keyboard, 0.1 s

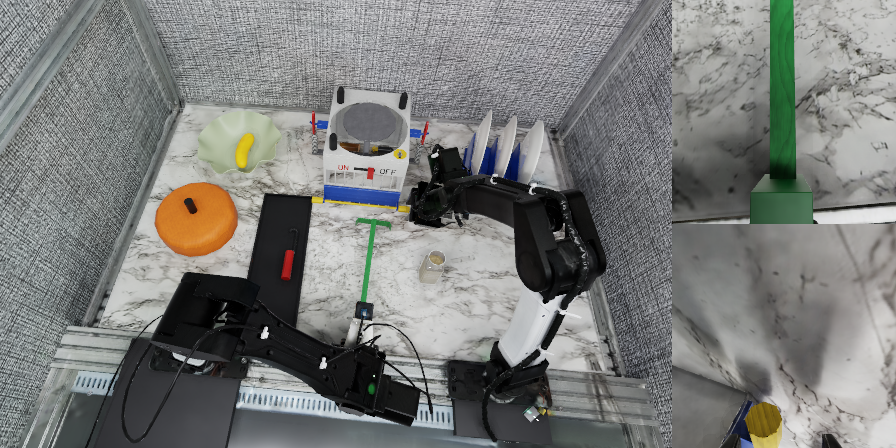R 198 831 538, -33 87 36, -11 34 -93, 38. L 54 812 198, 10 81 58, 99 -1 -16, 20. Camera 871, 1 86 51, 100 -1 0

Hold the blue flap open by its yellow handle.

R> a1 f3 w1 L> x20
